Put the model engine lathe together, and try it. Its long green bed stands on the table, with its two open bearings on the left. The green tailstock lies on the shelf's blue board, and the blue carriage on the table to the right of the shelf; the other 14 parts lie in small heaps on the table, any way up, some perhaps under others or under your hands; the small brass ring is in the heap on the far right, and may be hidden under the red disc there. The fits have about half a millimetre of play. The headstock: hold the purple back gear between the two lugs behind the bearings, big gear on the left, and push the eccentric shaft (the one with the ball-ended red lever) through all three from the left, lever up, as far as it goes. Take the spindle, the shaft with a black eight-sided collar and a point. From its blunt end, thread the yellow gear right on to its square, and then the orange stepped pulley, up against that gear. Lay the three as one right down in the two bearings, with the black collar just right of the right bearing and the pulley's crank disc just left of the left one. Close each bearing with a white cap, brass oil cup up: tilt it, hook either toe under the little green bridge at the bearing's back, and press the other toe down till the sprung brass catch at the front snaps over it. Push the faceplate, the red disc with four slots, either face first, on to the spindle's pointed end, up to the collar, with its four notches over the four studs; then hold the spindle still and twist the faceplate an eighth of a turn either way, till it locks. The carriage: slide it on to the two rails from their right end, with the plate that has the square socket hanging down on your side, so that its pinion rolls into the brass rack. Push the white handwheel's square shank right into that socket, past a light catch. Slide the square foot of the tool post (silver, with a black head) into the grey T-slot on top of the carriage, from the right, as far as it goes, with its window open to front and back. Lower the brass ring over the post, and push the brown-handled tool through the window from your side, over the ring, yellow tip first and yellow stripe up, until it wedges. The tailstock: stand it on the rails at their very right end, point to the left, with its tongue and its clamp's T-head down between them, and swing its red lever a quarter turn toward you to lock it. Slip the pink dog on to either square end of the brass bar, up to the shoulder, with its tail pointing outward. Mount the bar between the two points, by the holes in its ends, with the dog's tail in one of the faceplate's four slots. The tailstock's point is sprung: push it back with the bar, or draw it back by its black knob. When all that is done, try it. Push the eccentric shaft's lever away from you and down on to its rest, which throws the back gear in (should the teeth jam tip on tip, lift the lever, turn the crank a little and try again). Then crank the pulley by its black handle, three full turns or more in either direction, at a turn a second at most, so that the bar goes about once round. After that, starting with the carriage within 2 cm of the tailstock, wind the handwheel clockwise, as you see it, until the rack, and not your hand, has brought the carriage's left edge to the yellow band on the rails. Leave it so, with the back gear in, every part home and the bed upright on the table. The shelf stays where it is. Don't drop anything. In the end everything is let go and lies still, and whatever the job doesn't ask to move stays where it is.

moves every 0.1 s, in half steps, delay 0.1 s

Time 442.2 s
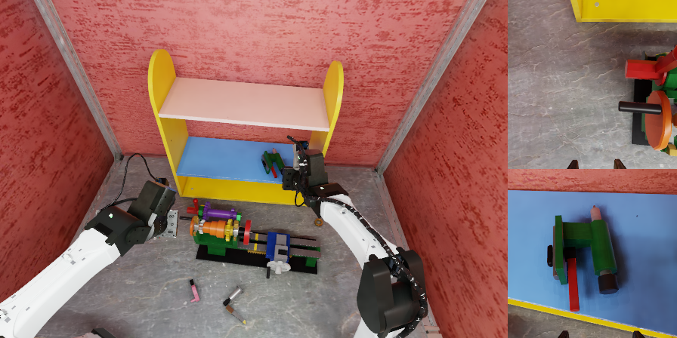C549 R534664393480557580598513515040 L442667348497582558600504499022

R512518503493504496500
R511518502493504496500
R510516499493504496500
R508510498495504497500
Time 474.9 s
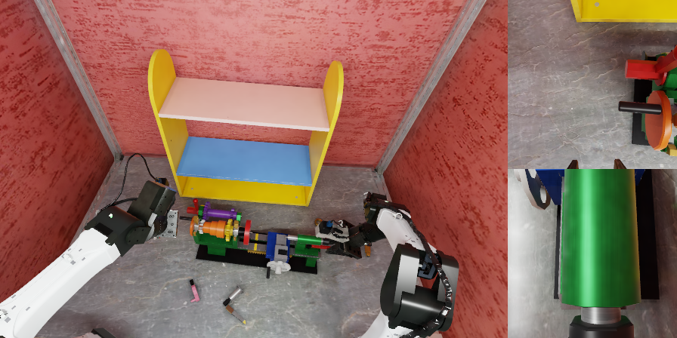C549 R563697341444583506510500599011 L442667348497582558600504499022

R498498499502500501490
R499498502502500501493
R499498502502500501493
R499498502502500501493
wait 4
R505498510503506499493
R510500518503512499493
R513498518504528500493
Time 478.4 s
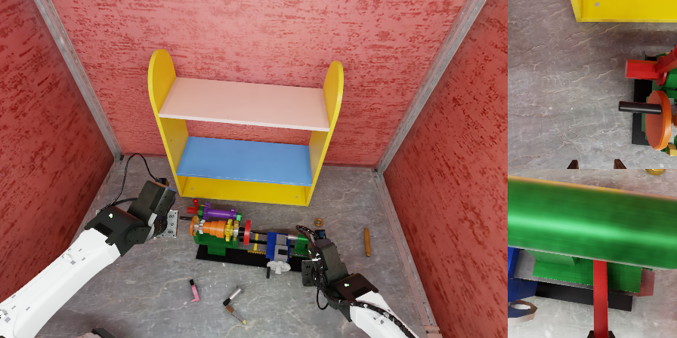C549 R549697329500582558600501498008 L442667348497582558600504499022

R512500500501546498493
R509500501499532497493
R506500502499524497493
R502498501498520499493
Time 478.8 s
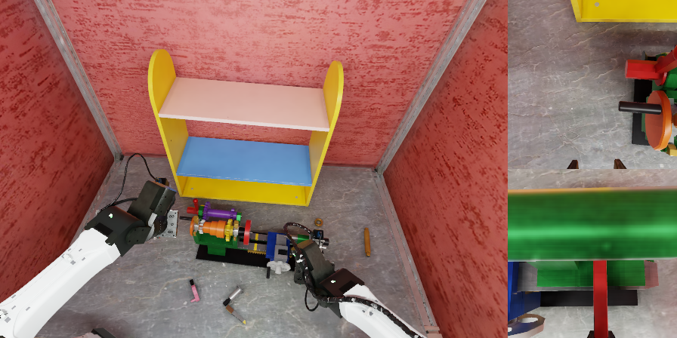C549 R547697329507581558599500487008 L442667348497582558600504499022

R501498503500520500493
R495498504499518502493
R495498504499516502493
R495498504500514504493
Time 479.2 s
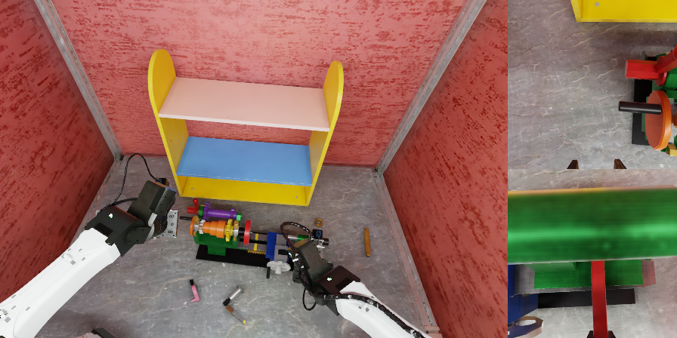C549 R547697329511582556599497484008 L442667348497582558600504499022

R495500504501512506493
R495498504501512506493
R495500504501512506493
R495500504501512506493
R495498504501512506493
R495498504501512506493
R495498504501512506493
R495500504501512506493
R495498504501512506493
R495498504501512506493
R495498504501512506493
R501500503501506503493
R503502502500502500493
R503502502500502500529
R503502502500502500529
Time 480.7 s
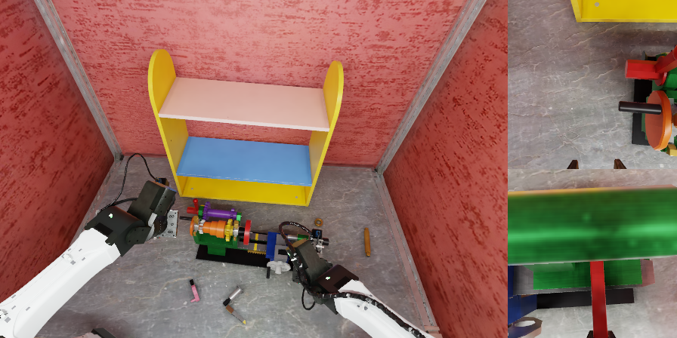C549 R547698329511582556599497484015 L442667348497582558600504499022

R504500505501502498521
R503490509506502499500
R503486514508504498500
R503486514508504498500
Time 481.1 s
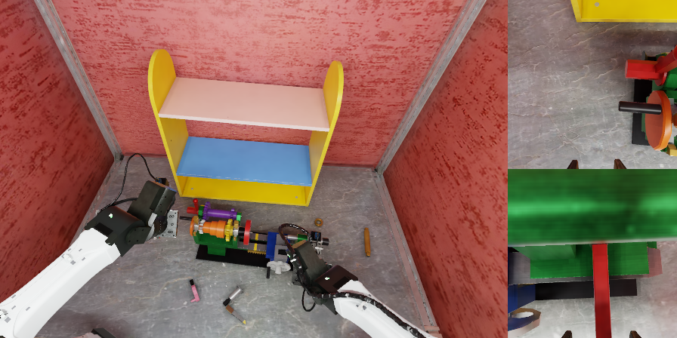C549 R547699327510584553599497485036 L442667348497582558600504499022

R505486515508504498500
R505486515508504498500
R503486514508504498500
R501486513508502498500
R500488512507502500500
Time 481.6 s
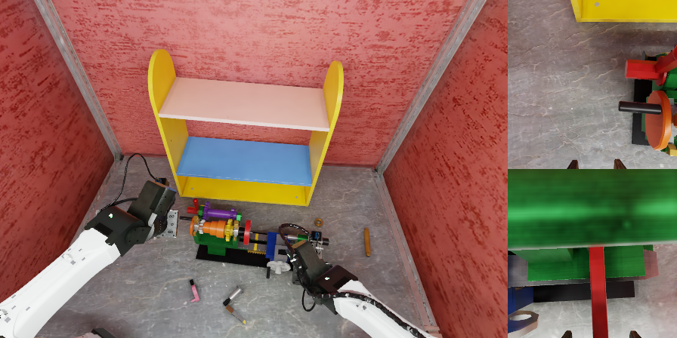C549 R547699328512583554599496484036 L442667348497582558600504499022

R499490509
R497492505
R498494503
R496494502
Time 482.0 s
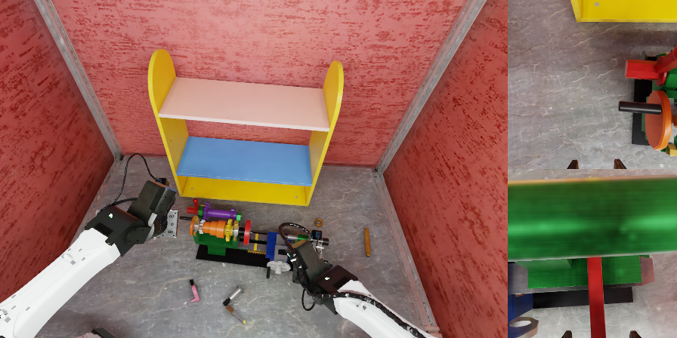C549 R548698329513582556599496483036 L442667348497582558600504499022

R496496502
R496496502
R499496502
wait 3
R509498487493500496500
R516496475485500490500
R509484468479490491500
R499474464475482494500
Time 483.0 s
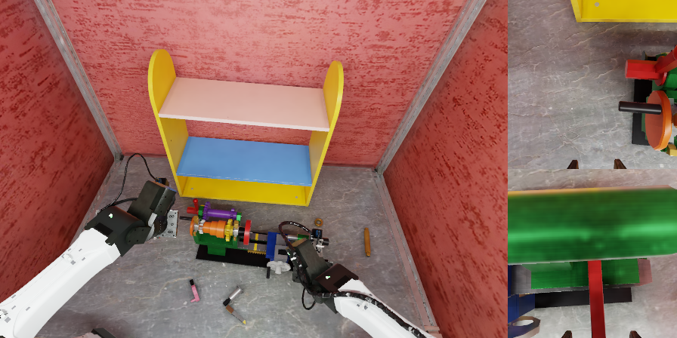C549 R548696328514583555598495483036 L442667348497582558600504499022

R519464455474478495500
R541460448470476495500
R566466459473486494500
R571472474474492493500
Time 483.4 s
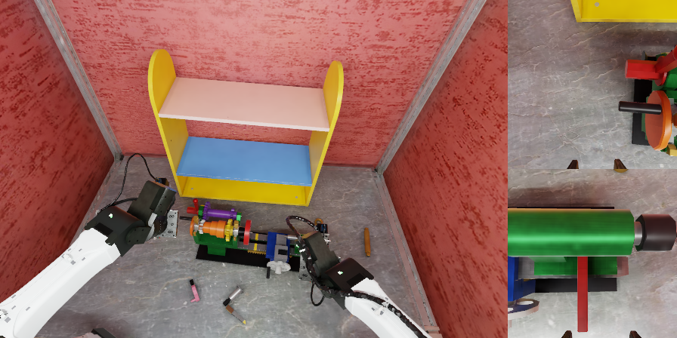C549 R553686326511585551599494488036 L442667348497582558600504499022

R568480487475496494500
R567494500473500494500
R567508510470502495500
R565520518467504496500
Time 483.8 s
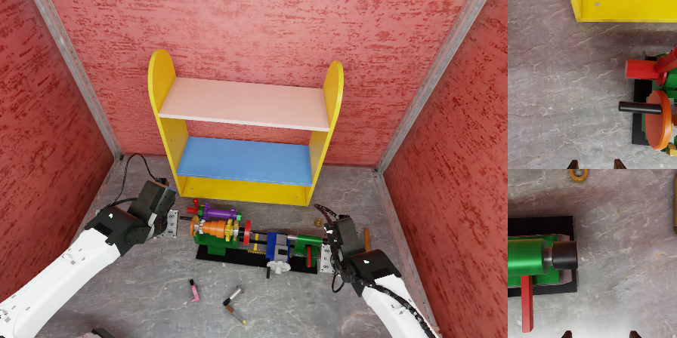C549 R567680329518588545598490481036 L442667348497582558600504499022

R561530523464502501500
R555532528465498503500
R553536532465498506500
R550542530466494509500
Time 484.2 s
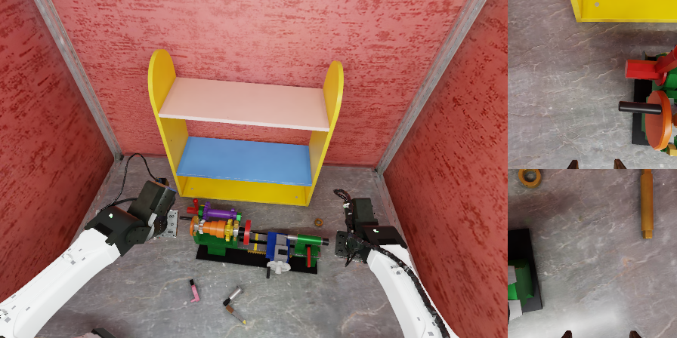C549 R579683336522592531596485476036 L442667348497582558600504499022

R550544530466490512500
R548546529469490516500
R550546525471486519500
R549546520474484522500
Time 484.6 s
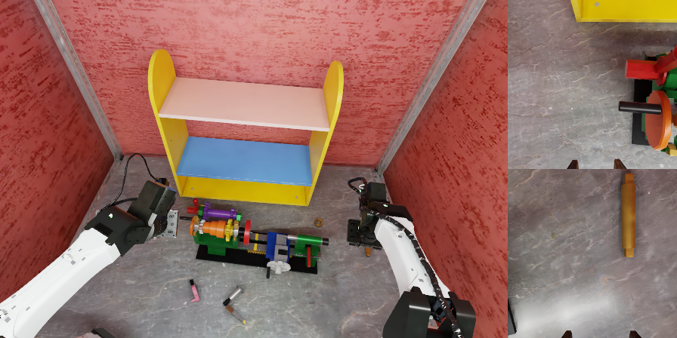C549 R590687345520596520596485476036 L442667348497582558600504499022

R544544514476482523500
R518536502480484520500
R508532498484488518500
R505528496485492516500
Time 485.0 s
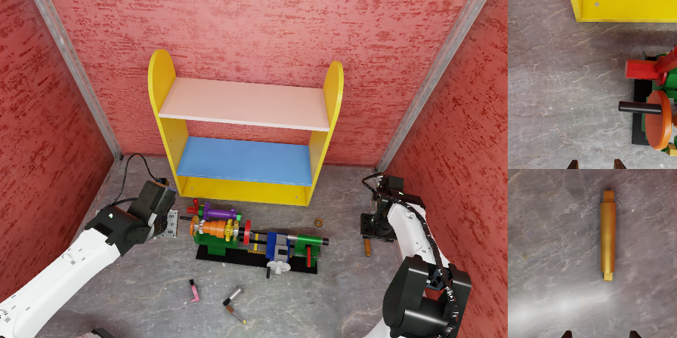C549 R599691349515598515597488480036 L442667348497582558600504499022

R510528499486496515500
R513530499487500513500
R507532493487498513500
R501528491487498513500
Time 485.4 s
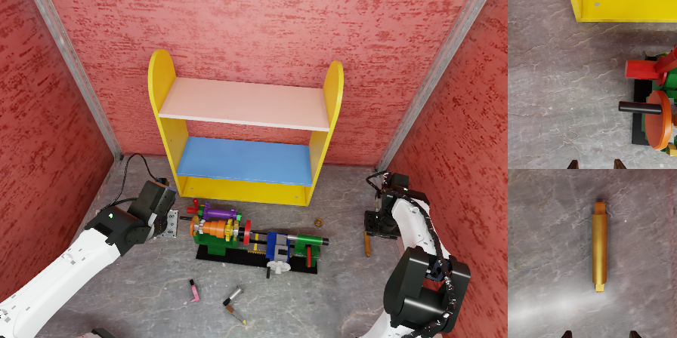C549 R604692352514598514597489479036 L442667348497582558600504499022

R499526490489498514500
R498526492489498514500
R497528491489498514500
R497528491489498514500
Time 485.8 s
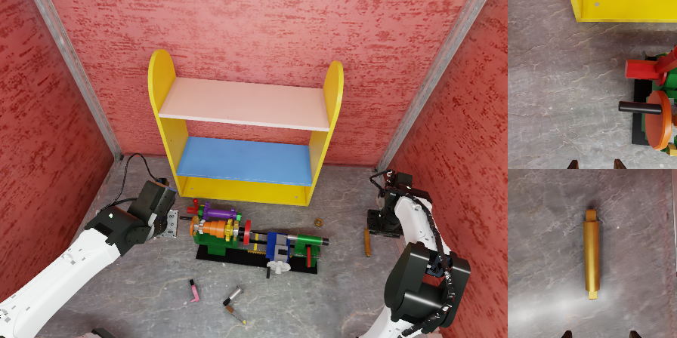C549 R606692353514598514597489478036 L442667348497582558600504499022

R491526487489498514500
R486524484489496514500
R483522482489496514500
R483524482487496513500
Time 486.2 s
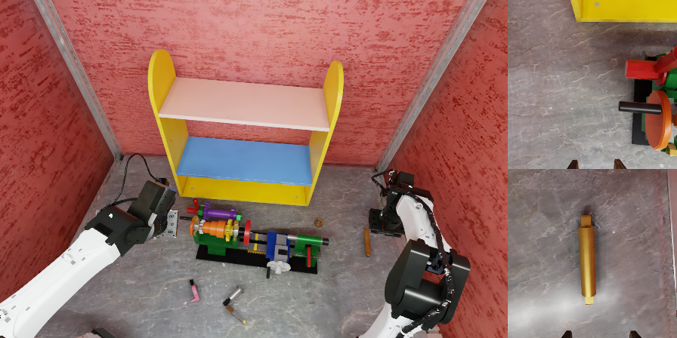C549 R607693354513598514597490477036 L442667348497582558600504499022

R483524482488496511500
R483524482490496512500
R485520483491496511500
R488516485492498509500
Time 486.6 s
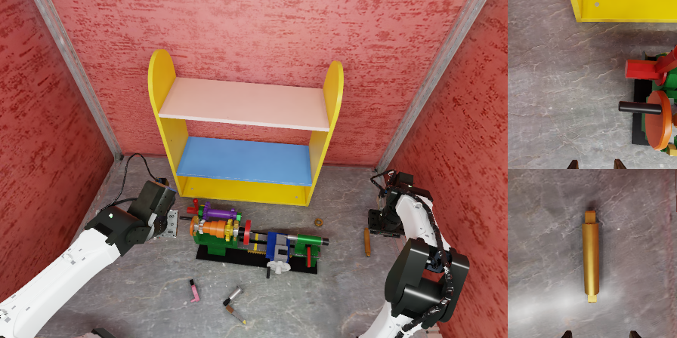C549 R606694353510599512597492479036 L442667348497582558600504499022

R493512488494500506500
R495508492
R499504494
R499502497
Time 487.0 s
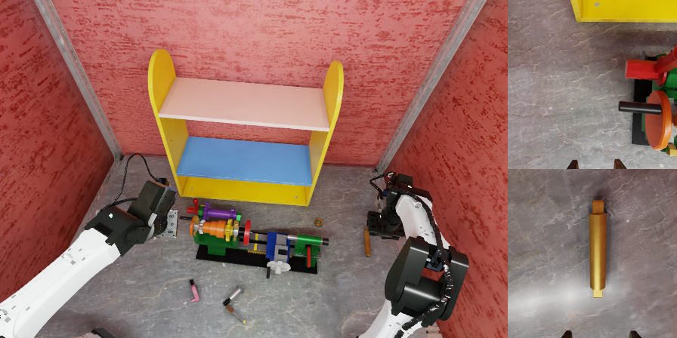C549 R605695352508599509598494479036 L442667348497582558600504499022

hold
hold
hold
hold
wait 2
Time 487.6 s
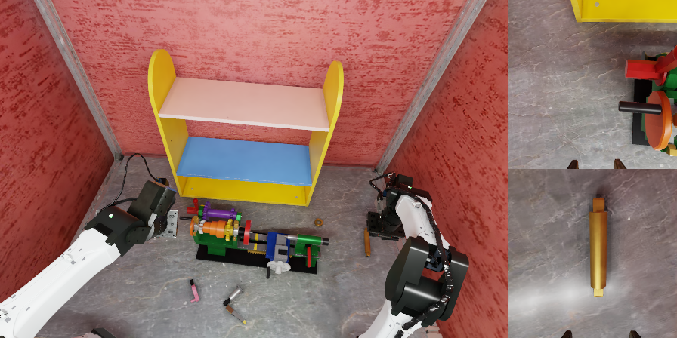C549 R605696351507599509598495479036 L442667348497582558600504499022

hold
R506500520509498497500
R513504539518498495500
R515530540517498496500
R515554536514498500500
R514576523508500503500
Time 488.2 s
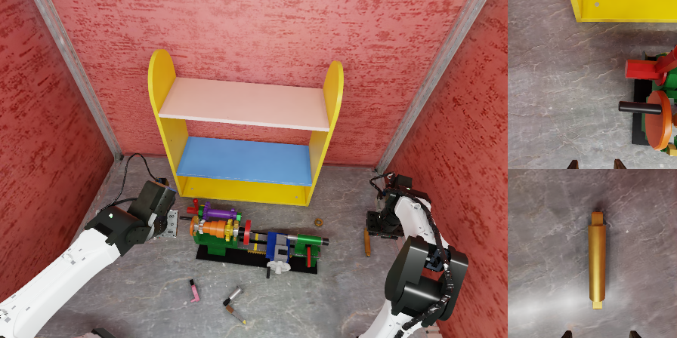C549 R606698354509599513598494479036 L442667348497582558600504499022

R514580519503500502500
R513558518
R507542514503498502500
R503532509502498501500
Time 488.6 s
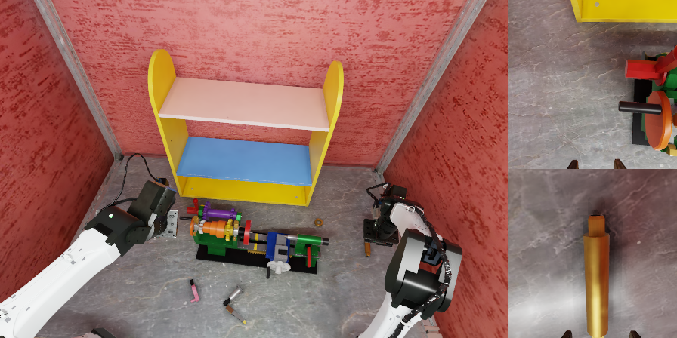C549 R607710354507599511597496478036 L442667348497582558600504499022

R501532503498498503500
R498534499
R498526499498498503500
R501522503
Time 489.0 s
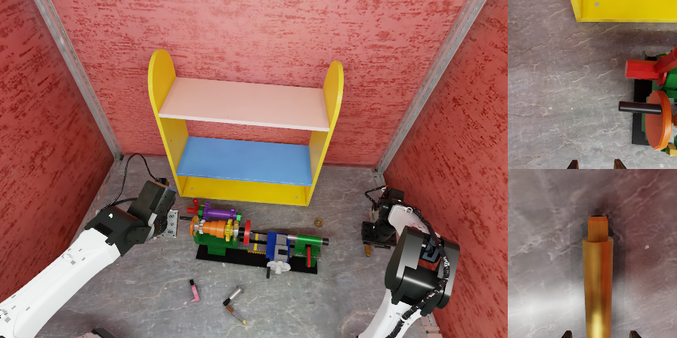C549 R607715353506599509598497478036 L442667348497582558600504499022

R503520507
R503524507
R503524507
R502522508
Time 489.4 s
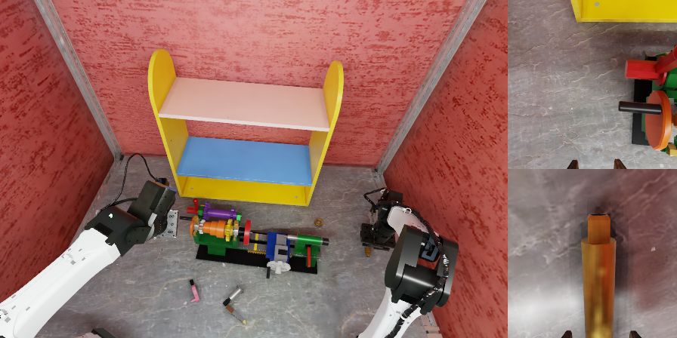C549 R607717353505599509598497478036 L442667348497582558600504499022

R502518508
R502514508
R501510506
R501508506
